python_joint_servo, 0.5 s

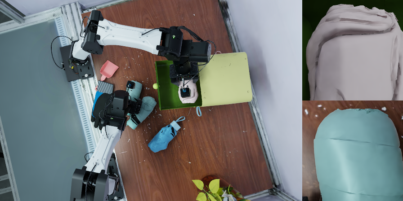R joints 65 103 54 -12 4 7, 180 54 20, 26 41 -87, 84 -55 -1, 83. L joints -24 124 121 -63 24 73, 432 38 182, 18 -52 -83, -95 14 -29, 51. Camera 269 -38 915, 1 6 -100, 97 -25 -1
right.servo_j([1.135, 1.789, 0.940, -0.203, 0.062, 0.121])
right.gripper.move(0.083)
left.servo_j([-0.424, 2.164, 2.111, -1.107, 0.416, 1.279])
left.gripper.move(0.051)

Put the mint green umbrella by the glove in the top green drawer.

right.servo_j([1.135, 1.801, 0.943, -0.202, 0.071, 0.130])
right.gripper.move(0.078)
left.servo_j([-0.427, 2.153, 2.105, -1.107, 0.413, 1.286])
left.gripper.move(0.016)
